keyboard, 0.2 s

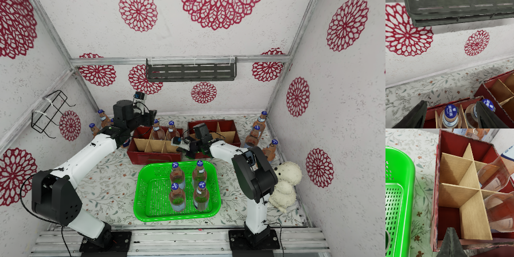R -82 731 506, -81 55 22, 9 -25 96, 0. L -212 549 606, 29 34 89, 95 0 -31, 63. Camera 865, -1 74 67, 100 1 0

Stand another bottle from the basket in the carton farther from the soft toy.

L> d1 r17 w3 i1
